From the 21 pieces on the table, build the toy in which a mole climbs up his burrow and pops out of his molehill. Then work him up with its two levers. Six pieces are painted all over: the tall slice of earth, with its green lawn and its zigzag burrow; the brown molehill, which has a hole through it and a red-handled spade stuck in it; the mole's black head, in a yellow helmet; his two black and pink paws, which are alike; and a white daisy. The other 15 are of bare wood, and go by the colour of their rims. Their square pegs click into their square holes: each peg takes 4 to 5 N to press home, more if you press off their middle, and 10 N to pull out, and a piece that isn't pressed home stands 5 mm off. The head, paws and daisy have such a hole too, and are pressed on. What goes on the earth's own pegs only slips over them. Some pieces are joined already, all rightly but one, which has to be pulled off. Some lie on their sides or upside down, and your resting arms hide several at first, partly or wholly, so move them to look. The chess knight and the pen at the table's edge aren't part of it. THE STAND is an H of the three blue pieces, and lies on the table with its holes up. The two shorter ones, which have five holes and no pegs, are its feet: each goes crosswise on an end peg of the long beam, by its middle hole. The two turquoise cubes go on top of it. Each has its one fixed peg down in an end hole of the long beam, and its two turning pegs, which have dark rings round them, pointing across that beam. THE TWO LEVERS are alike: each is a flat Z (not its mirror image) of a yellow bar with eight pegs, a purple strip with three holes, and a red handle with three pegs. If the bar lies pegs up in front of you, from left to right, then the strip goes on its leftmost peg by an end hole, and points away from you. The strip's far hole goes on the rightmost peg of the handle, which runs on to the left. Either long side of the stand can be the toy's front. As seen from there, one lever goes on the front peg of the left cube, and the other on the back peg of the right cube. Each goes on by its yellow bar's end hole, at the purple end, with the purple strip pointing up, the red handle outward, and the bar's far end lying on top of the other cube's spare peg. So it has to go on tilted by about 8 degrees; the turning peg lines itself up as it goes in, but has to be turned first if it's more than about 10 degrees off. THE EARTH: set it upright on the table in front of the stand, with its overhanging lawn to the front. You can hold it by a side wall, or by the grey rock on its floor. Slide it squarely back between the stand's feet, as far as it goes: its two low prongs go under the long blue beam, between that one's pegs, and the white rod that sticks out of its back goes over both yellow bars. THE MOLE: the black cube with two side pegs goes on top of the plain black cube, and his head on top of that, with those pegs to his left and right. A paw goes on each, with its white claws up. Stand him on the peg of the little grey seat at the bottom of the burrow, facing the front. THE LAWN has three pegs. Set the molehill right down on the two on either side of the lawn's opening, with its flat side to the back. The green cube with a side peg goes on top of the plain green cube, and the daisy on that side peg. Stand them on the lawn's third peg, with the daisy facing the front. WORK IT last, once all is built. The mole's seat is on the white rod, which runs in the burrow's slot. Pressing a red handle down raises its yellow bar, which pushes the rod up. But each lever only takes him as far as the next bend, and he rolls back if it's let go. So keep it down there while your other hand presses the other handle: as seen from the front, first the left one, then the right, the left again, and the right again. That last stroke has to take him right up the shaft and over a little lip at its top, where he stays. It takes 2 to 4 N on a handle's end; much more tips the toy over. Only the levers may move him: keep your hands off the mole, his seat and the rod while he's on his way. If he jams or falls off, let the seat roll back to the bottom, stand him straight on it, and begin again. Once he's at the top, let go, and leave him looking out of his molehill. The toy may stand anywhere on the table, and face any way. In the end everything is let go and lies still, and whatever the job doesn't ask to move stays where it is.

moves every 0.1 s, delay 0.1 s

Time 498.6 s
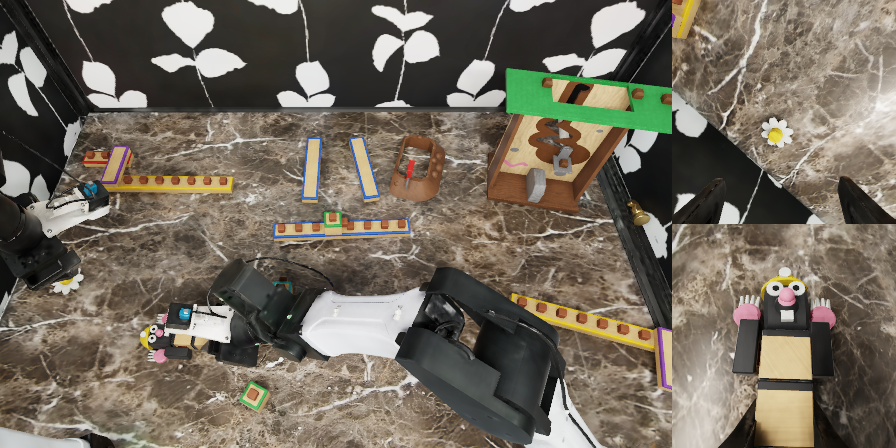C558 R444678300426567505503496600031 L392648324488597522563525427081

R501501499499500500528 L507501505501498499475
R500500499499500500528 L514502509502497497475
R500500499499500500524 L526503517503494496486
L534505523504492495500
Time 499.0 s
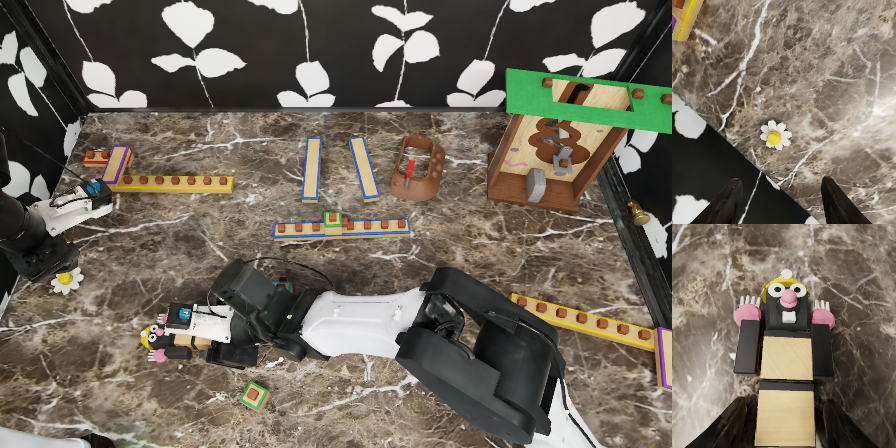C558 R444678300426567505503496600057 L394648325488597522565525428057

L529505523504492495500
R504495498 L528508524504490494500
R507490498 L529510525504488494500
R509486498 L533511528505488493500
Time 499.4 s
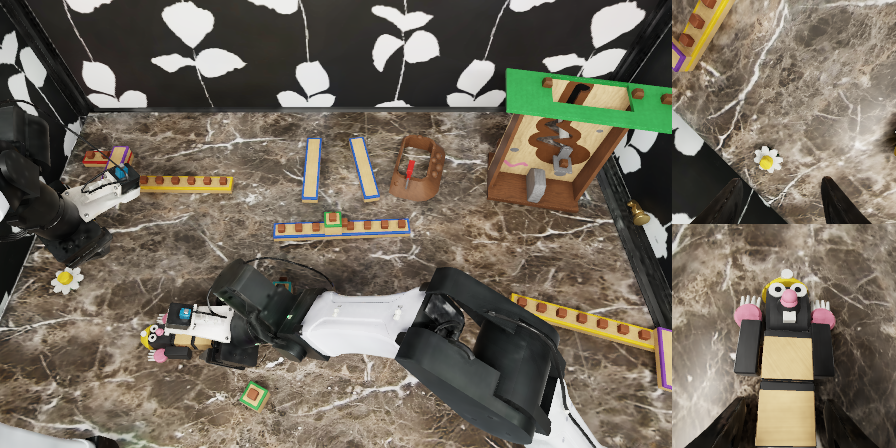C558 R444678300426567504503496600057 L405648331491596526569525432057

R515475497 L537510530505488493500
R521466496500502499500 L536510531505487493500
R523458496 L535509531505487493500
R527457493499506500500 L535510531505487493500
